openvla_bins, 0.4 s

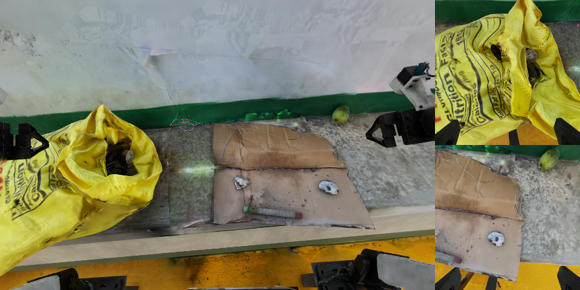R 391 -29 488, -5 12 99, 99 -15 6, 95. L -413 2 453, -1 8 100, 100 -7 1, 95. Camera 692, -2 -54 -84

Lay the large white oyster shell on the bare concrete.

124 148 156 110 106 81 237 128 128 128 128 128 128 255
